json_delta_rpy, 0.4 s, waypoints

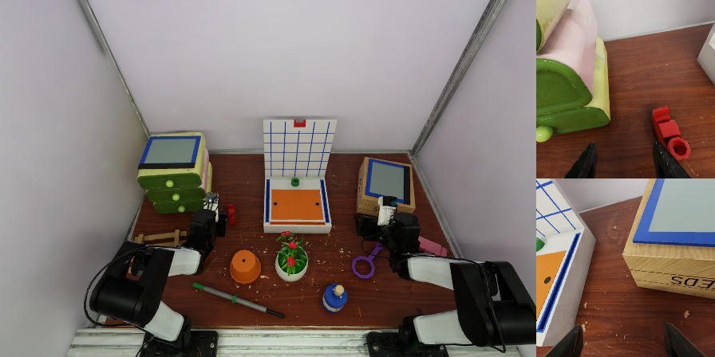R 360 -260 82, 83 20 -52, 5 -96 -29, 69. L 382 255 88, 89 5 -45, -3 -99 -15, 49. Camera -117 54 883, 63 2 -78, 1 -100 -1

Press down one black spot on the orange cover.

{"right": {"position": {"x": 8.8, "y": 34.3, "z": 16.0}, "rotation": {"roll": 14.7, "pitch": 4.4, "yaw": 5.1}, "grip": 0.59}, "left": {"position": {"x": 20.0, "y": -60.5, "z": -6.1}, "rotation": {"roll": -1.1, "pitch": 11.7, "yaw": -8.3}, "grip": 0.21}}
